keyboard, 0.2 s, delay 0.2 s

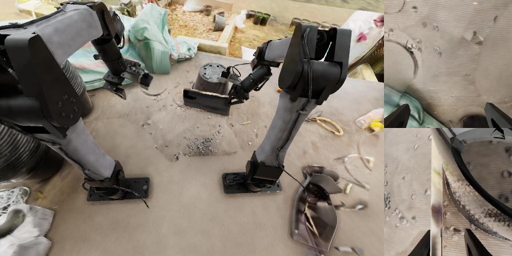R 175 498 449, -58 81 -9, 27 29 92, 39. L -226 409 425, 4 99 10, -33 11 -94, 91. Camera 560, 2 85 52, 100 -3 0

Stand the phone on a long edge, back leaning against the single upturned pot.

R> d12 r2 s3
